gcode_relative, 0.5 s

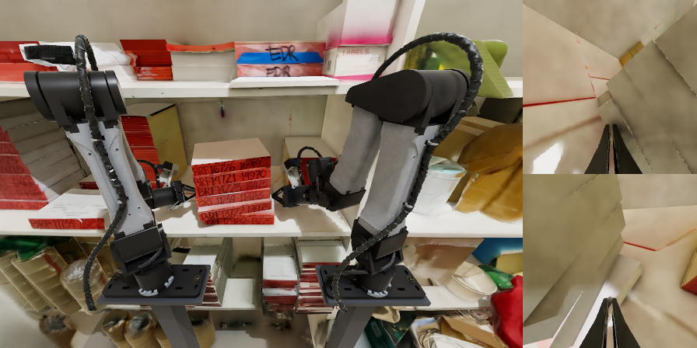R 274 -43 48, 56 70 -44, 62 -71 -34, 8. L 285 225 56, 67 -68 -29, -35 -64 68, 6. Camera -249 2 430, 87 0 -49, 1 -100 0

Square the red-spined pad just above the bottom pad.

T1 G91 G1 X-1.9 Y9.2 Z4.7 A1.5 B-0.4 C2.5 S8.4
T2 G91 G1 X0.1 Y-1.0 Z-0.1 A-0.1 B0.2 C0.0 S7.2
